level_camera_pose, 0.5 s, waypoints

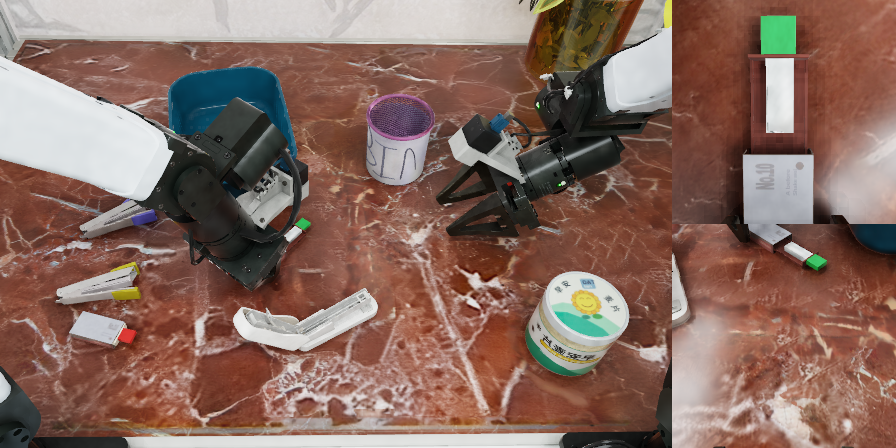R 154 522 466, -84 53 -10, -11 1 99, 50. L -83 557 409, 22 93 28, 79 0 -62, 41. Camera 571, 2 76 65, 100 -2 0
R538630367416553490489501599050 L479639352522593528579500438041

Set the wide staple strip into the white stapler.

R538630367416553490489501599049 L481632354515597519579500438040
